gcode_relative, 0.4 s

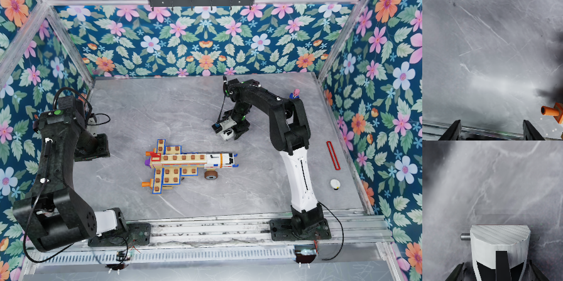R 404 -103 19, -13 18 -97, 86 51 -2, 59. L 224 365 173, 14 3 -99, 17 -99 -1, 54. Camera -148 10 877, 51 -2 -86, -3 -100 1

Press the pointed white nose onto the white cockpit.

T1 G91 G1 X-0.3 Y0.9 Z-0.3 A-0.2 B0.1 C-0.3 S58.8
T2 G91 G1 X0.0 Y0.0 Z0.0 A0.0 B0.0 C0.0 S53.2
